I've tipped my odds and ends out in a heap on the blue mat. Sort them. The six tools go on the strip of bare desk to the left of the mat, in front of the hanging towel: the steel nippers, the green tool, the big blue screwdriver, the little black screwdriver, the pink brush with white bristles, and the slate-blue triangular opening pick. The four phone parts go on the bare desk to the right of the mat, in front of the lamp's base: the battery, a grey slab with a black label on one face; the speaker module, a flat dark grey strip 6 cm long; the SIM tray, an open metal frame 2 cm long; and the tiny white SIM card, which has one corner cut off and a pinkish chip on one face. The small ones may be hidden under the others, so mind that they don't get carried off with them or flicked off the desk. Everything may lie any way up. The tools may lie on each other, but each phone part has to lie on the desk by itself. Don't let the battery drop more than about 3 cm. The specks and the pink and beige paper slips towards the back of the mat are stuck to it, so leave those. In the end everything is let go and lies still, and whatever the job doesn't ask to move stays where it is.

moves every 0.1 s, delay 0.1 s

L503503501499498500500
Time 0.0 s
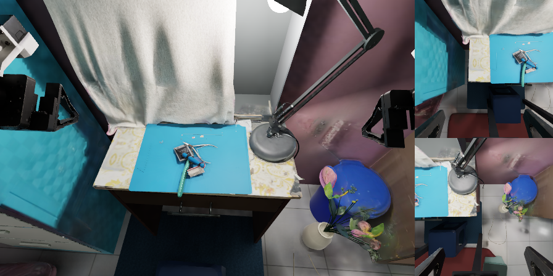C553 R569563295502588547600502492095 L432562307502587548600502493094

L506506502498497500500
L510510504497494500495
L513515506496493500495
L518522509494488500490
L522527512492484500493
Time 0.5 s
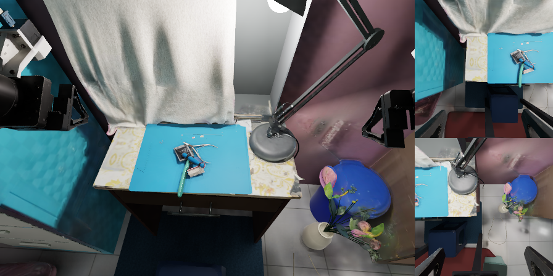C553 R569563295502588547600502492095 L436565307501589546600501496089

L530536516489478499486
L534541518488473499489
L540548520487467498482
L543552521486464497488
L546554522486461496481
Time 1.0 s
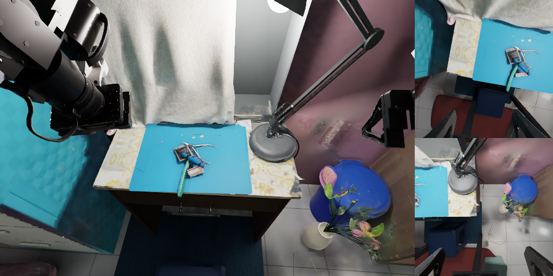C553 R569563295502588547600502492095 L453580314494595530599501516065

L547551523487460495487
L548546523489460493482
L549544521490461492488
L545541517491465490485
L542539512491470490491
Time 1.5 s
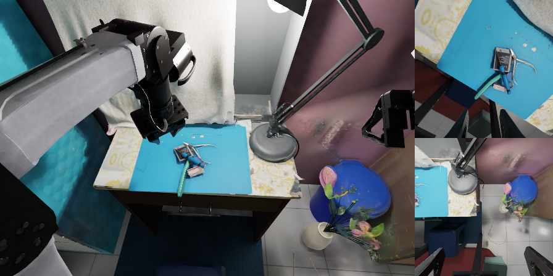C553 R569563295502588547600502492095 L473603324492599509583502556037

L533538507492476492492
L527537505493481493500
L518535501495487495500
L511532499496492497500
L505529495496496499500
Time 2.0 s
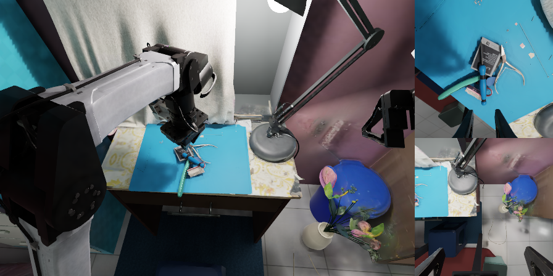C553 R569563295502588547600502492095 L484618329500600502566499575027

L503528493496498500500
L501525493496499501500
L501522492496499501500
L501518492496500501500
L500516491495500502500
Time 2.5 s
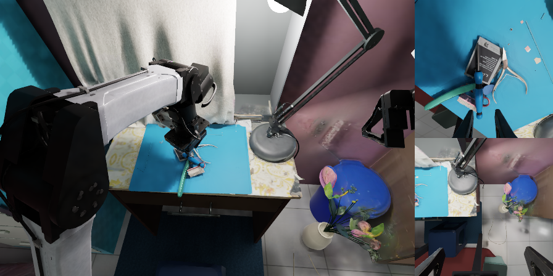C553 R569563295502588547600502492095 L485625330502600503564497577027

L500513490495500502500
L499511490495500502500
L499510489495500502500
L498509488494500502500
L498508488494500502500
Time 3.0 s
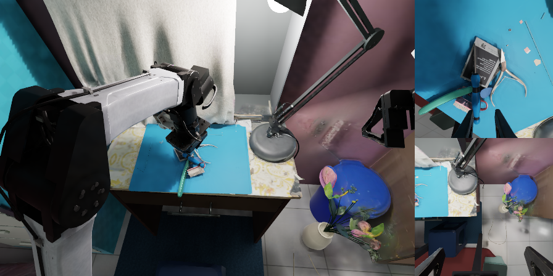C553 R569563295502588547600502492095 L485626330502600504564496577027

L498508488494501503500
L498508488494501503500
L498508488494501503500
L498508488494500503500
L497508488494500503500
L497507489495500502500
L497505490495500502500
L497505490495500502500
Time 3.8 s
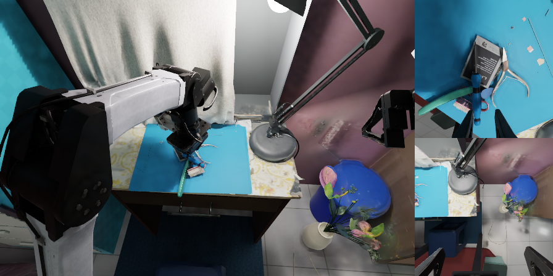C553 R569563295502588547600502492095 L485627330502600503564497577027

L497504490495500502500
L497504490495500502500
L497504490495500502500
L497504490496500502500
L497504491496500502500
L497504491496500502500
L498504492496500502500
L498504492496500502500
L498504493497500501500
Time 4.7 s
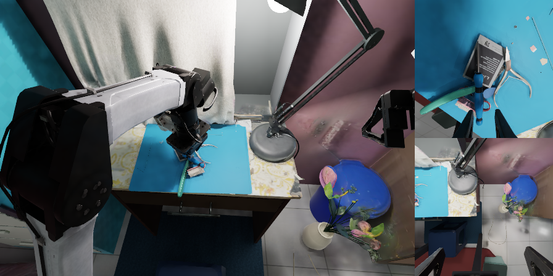C553 R569563295502588547600502492095 L485628329501600501564498577027

L498503493497500501500
L498503494497500501500
L498503494497500501500
L498503494
L498503494
L498503494
L498503494
L499503495
L499502496
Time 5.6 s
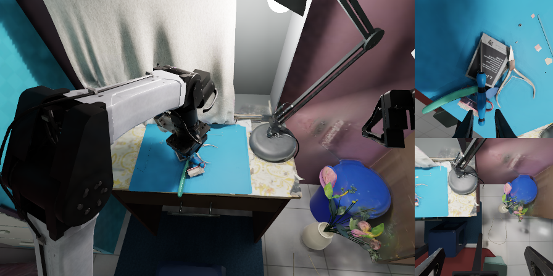C553 R569563295502588547600502492095 L485628328501600500564500577027

L500501498
hold
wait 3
L500504500
L500508500
L500512501501501499500
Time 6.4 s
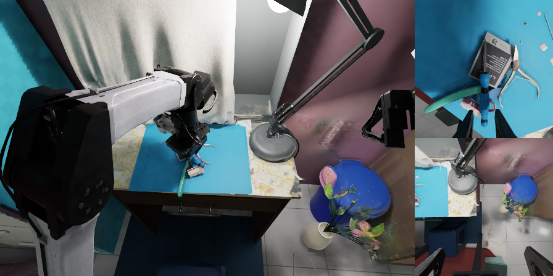C553 R569563295502588547600502492095 L484629327500600498564501577027

L501514503
L502513505
L502511506503501499500
L502508506503500499500
L502506506
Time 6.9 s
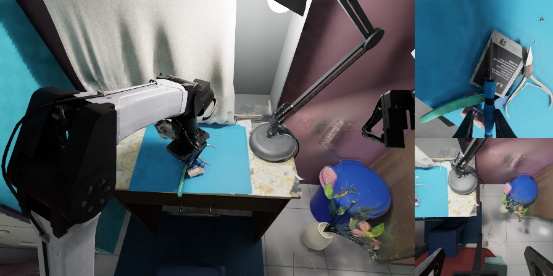C553 R569563295502588547600502492095 L484634326500600497564502577027

L502503506
L501502505
L501501504
L501501504
L501500504
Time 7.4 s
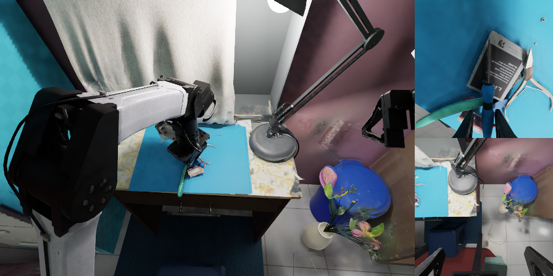C553 R569563295502588547600502492095 L484635326500600498564502577027

L501500504
L501501504
L501500504
L501500504
L501500504
L501500504
L501500504
L501500503
L500500502
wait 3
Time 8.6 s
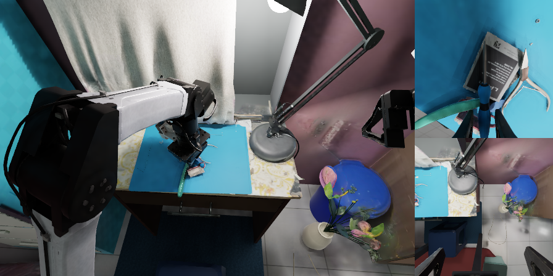C553 R569563295502588547600502492095 L485635327501600499564500577027

L499500500500501500473
L499500500500501500473
L499500501500500500488
L499500501500500500488
L499500501500501500488
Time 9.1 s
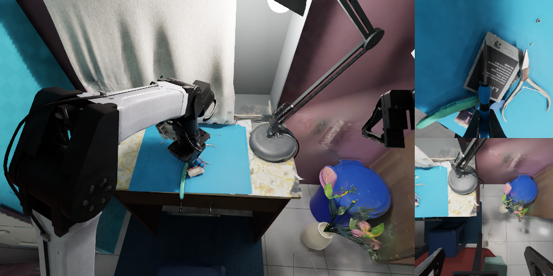C553 R569563295502588547600502492095 L485635327501600499564500577012

L499493501
L499487501
L499476501
L500464502
L497452504502502500490
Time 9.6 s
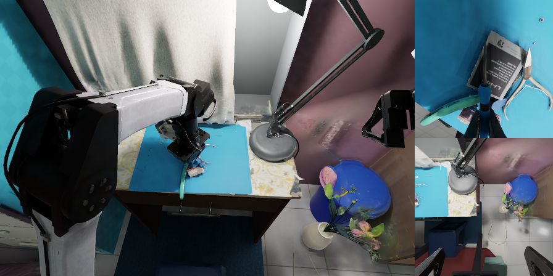C553 R569563295502588547600502492095 L484633327500600498564502577012

L492445504502504500490
L479450504503510501490
L469455505504516502490
L448466509506525503490
L435474514507533504490
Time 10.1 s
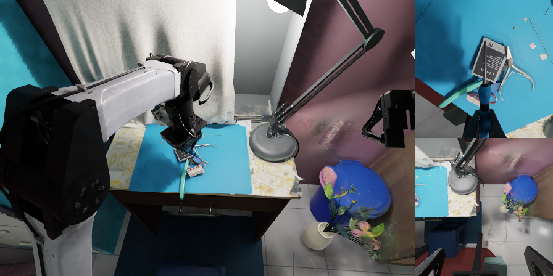C553 R569563295502588547600502492095 L481622329500600498571501570012

L423481517509542505490
L420484520511548505490
L422486523513550504490
L427486526514551504490
L442495524514545503490
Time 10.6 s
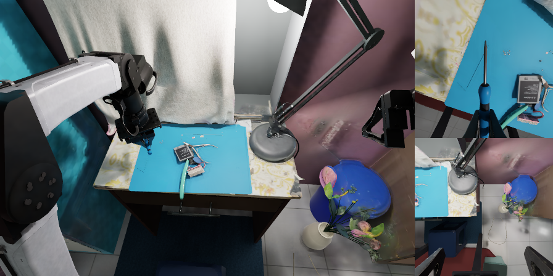C553 R569563295502588547600502492095 L451621333499600503594500534012

L457504521512539502490
L477517515510528501490
L490525515510520500490
L498527513508512499490
L499524515508507499490
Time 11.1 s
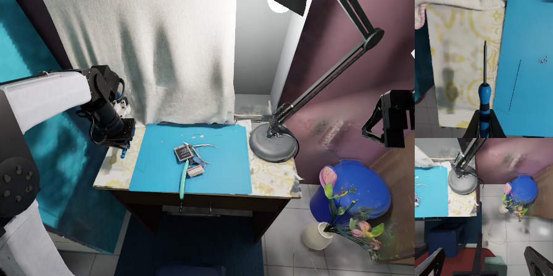C553 R569563295502588547600502492095 L436629335499600508600501499012

L500519516507504499490
L500516514507502499490
L500512512506502499490
L500509511505501499490
L500506510505501499490
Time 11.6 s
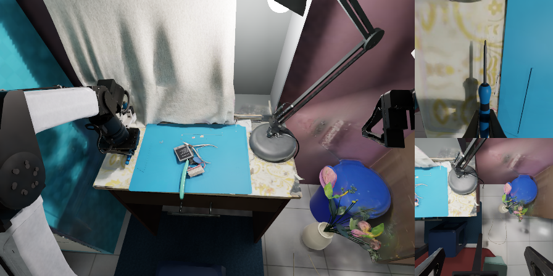C553 R569563295502588547600502492095 L436638336499599511600501495012

L500504509504501499490
L500502507503501499490
L499500508503501499490
L499498507503501499490
L499497507503501499490
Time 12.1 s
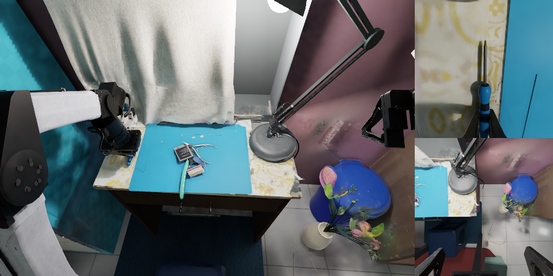C553 R569563295502588547600502492095 L436640337499599512600501495012

L500497507503501499490
L500497507503501499490
L500497507503501498490
L499497507503501498490
L500497507503501499490
L500497507503501499490
L500497507503500499490
L499497506503500499490
L499497506503500499490
L499497506503500499514
L499497506503500499508
L499497506503500499506
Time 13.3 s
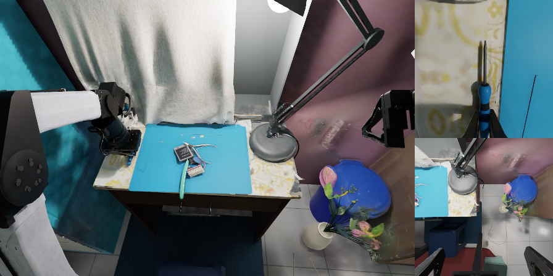C553 R569563295502588547600502492095 L436640338500599513600501495018

L500497505
L500497504
L500497504
L500498503
L499491502
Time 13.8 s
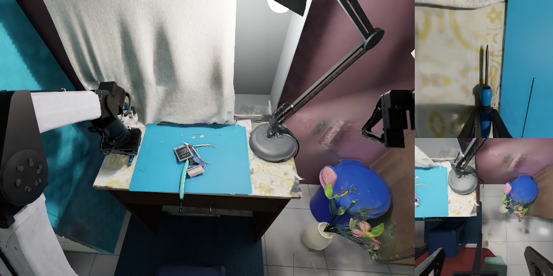C553 R569563295502588547600502492095 L436640338500599514600501495020

L499485502
L499467502
L499448503
L504435503
L508430499503501499500
L520444486
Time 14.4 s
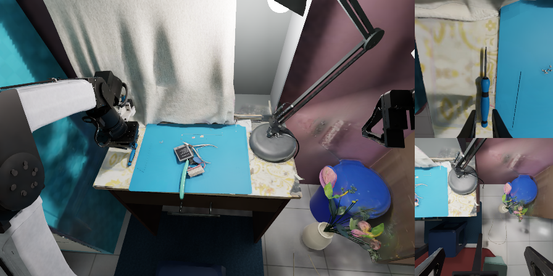C553 R569563295502588547600502492095 L436630339500599514600500495020

L531460475498500499500
L549476462496500499500
L559486454495500500500
L562491449495498500506
L562491451496497501506
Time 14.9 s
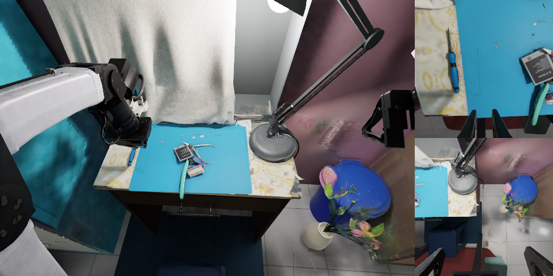C553 R569563295502588547600502492095 L453620329502599510599499490021

L556491457498495501506
L550493461499494501500
L535503471499493501500
L523512479500493502500
L509518491501494502500
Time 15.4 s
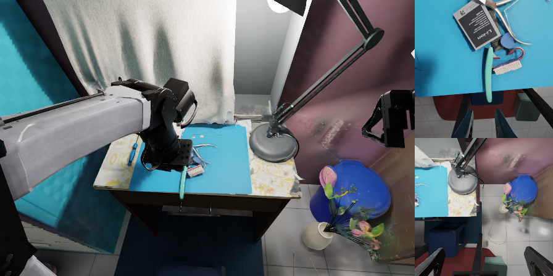C553 R569563295502588547600502492095 L477622311503600504599498488027

L503521500503495501500
L500520506504496501500
L500520507503498501500
L500516507503498502500
L500513507503499502500
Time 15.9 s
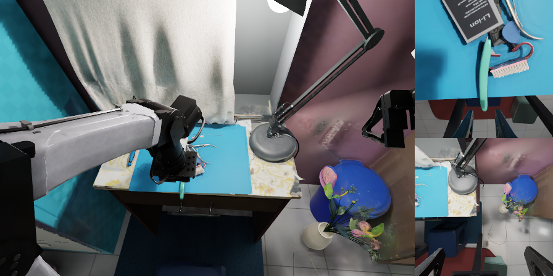C553 R569563295502588547600502492095 L478630309503600504600498492027

L499509505503499502500
L499507504
L498504503
L498502502
L498501501
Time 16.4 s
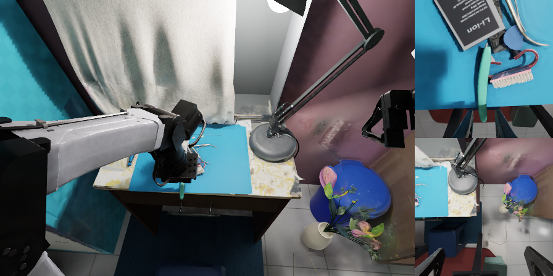C553 R569563295502588547600502492095 L478633310503600505600497492027

L497501500
L497501500
L497501500
L497501500
L497501500
L497501500
L497501500
L497501500
L498501500
hold
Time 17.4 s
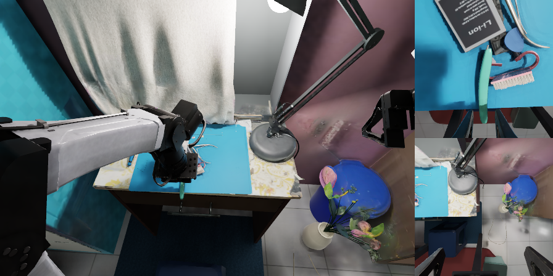C553 R569563295502588547600502492095 L478633311502600506600498493027

hold
hold
hold
L499505500
L499510500499501500500
L499514501
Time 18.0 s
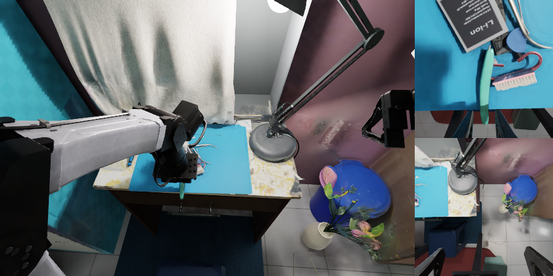C553 R569563295502588547600502492095 L478634311501600506600500493027

L500515502
L501513503
L501510504
L501507504
L501505504
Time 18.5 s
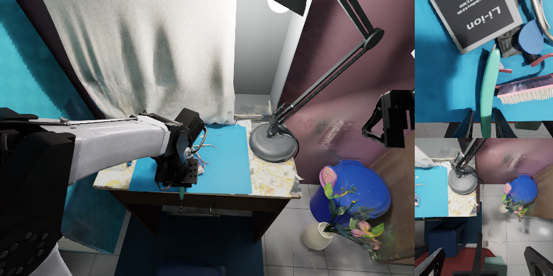C553 R569563295502588547600502492095 L478639310500600505600500493027

L501503503
L500503503
L500503502501501499472
L500503502501501499472
L500503502501501499488
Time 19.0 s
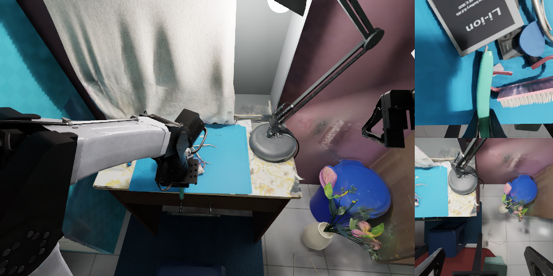C553 R569563295502588547600502492095 L478640310500600505600500493013

L500503502500501499488
L500503502500501499488
L500503502
L500503502
L500503502
L501503501
L501502501
L501502501
L501502501
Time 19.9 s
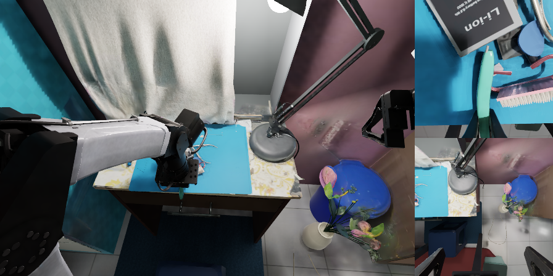C553 R569563295502588547600502492095 L478640310500600505600500492013

L501502501
L501502501
L501502501
L501502501
L501502501
L501502501
L500497501
L499492500
L498481500
L497469499
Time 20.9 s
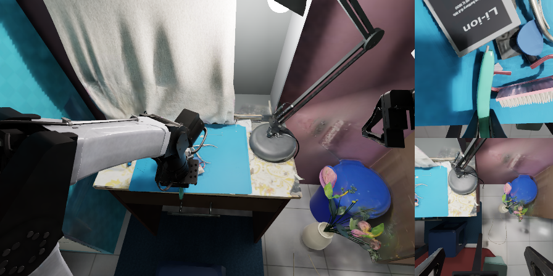C553 R569563295502588547600502492095 L478640310500600505600500491013

L497454501
L497438502
L491434505
L481439504
L461456503499499501490
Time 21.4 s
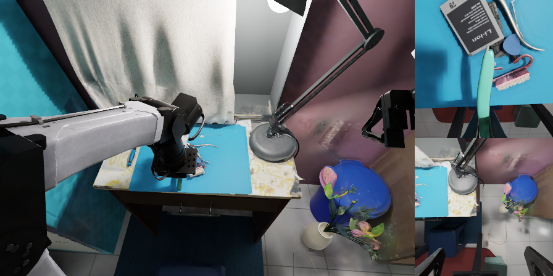C553 R569563295502588547600502492095 L477628313501600506600499491013

L447469504497499502490
L434476509497499501490
L428477514498500500490
L427478517499501500490
L430481518498503500490
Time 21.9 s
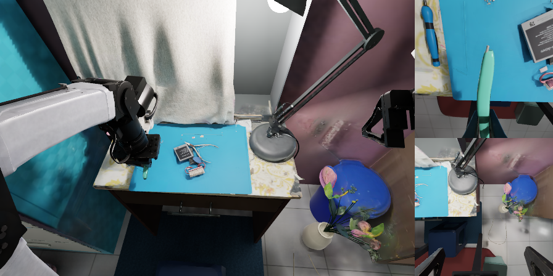C553 R569563295502588547600502492095 L452623319499600503600501499013

L444492513497504500490
L455499509496505499490
L472511503497505499490
L484519503499504499490
L494521503501503499490
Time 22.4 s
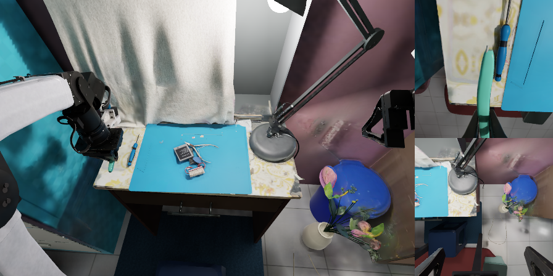C553 R569563295502588547600502492095 L430627324499600499600501499013

L499522501
L502518501
L501513503
L501507503
L501504503
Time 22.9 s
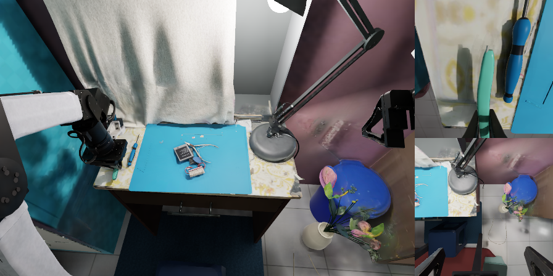C553 R569563295502588547600502492095 L429638324499600499600501496013

L501501501
L502500500
L502497499
L502495499
L502494499
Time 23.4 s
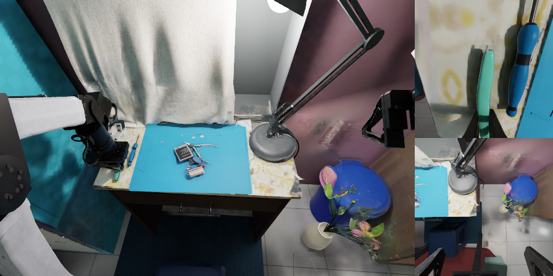C553 R569563295502588547600502492095 L429640325499600500600501496013

L502494498
L502494498
L502494499
L502494498
L502494498
L502494498
L502494498
L502494498
L502494498
L502494499
R495503502 L501497499500500499514
R490506504499498500500 L500500500500500500508
R483510507498497500500 L500500500500500500506
R478511510498497500500
R469517515498497500494
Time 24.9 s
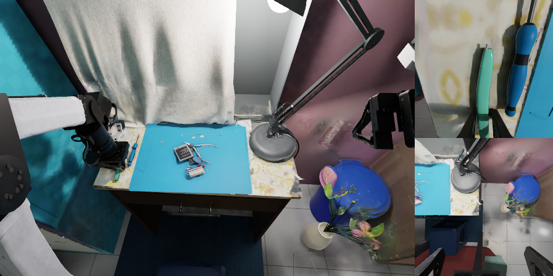C553 R565565296500589545600502495095 L429640325500600500600500496021

R461524519497496500494
R450532524496495500492
R444535529496495499495
R440537532496495499492
R438537534496496499495
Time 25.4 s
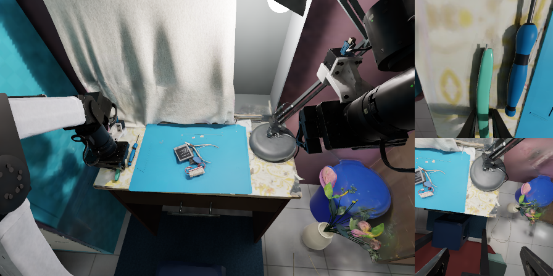C553 R545576302495593537600502509083 L429640325500600500600500496021

R437537534497496498492
R436537534497495498495
R434535534498494499492
R433531537499494499495
R432530536499493499492
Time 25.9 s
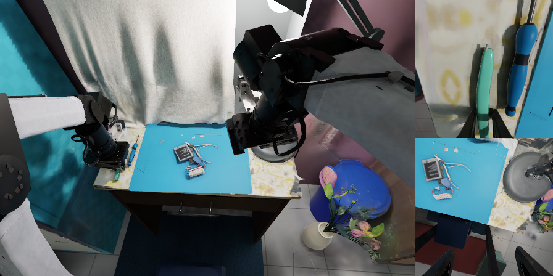C553 R518595314494596526598501522071 L429640325500600500600500496021

R432531535499493499495
R436532531498493498493
R439532528497493498500
R447530523497493497495
R454530517495494496500
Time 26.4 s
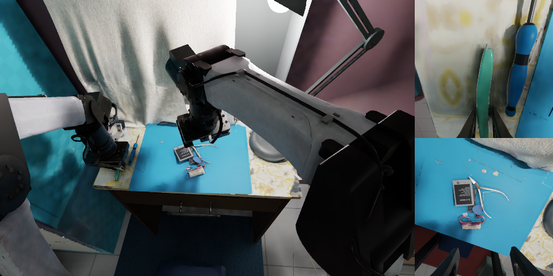C553 R491609328491597522594501534061 L429640325500600500600500496021

R467531509494495495500
R477533505494496495500
R490534499494498495500
R496532497494499495500
R498528497496499496500
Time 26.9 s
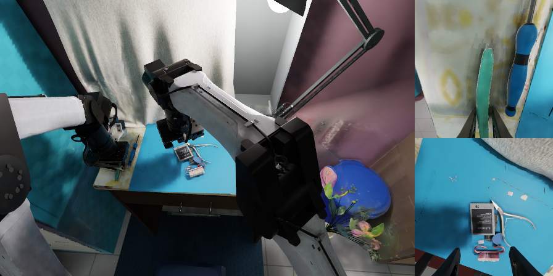C553 R479622334493598518592500539059 L429640325500600500600500496021

R498524499497499497500
R498520499498499498500
R498520499
R499520498
R499519497498499498500
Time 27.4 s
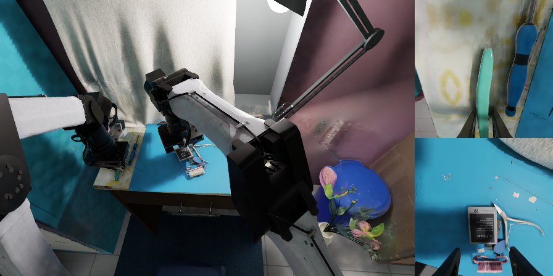C553 R478627335494599516592499539059 L429640325500600500600500496021

R500517497498499498500
R500514497498499498500
R500512496498499498500
R501512496497499498500
R501512495497499497500
